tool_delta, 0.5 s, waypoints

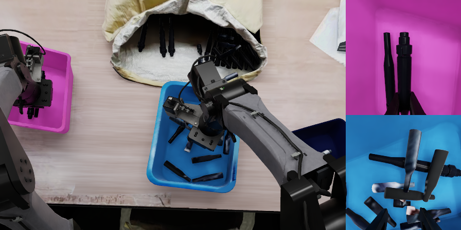R 75 761 254, -11 99 6, 46 0 89, 45. L -354 775 358, -15 96 26, 99 15 2, 15. Camera 812, 0 93 37, 100 0 0

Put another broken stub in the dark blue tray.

R491495509501497499499 L491506508500497499485
